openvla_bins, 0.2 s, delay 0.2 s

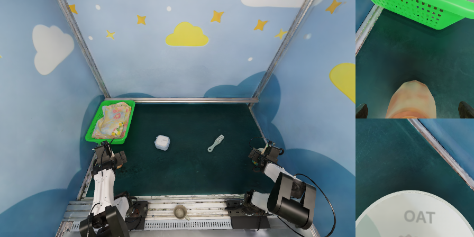R 512 235 888, 37 3 93, 83 44 -35, 93. L -363 230 822, -27 8 96, 90 -33 29, 94. Camera 877, 1 -64 -77

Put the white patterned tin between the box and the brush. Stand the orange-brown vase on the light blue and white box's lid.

128 129 128 128 128 128 254 128 128 128 128 128 128 255
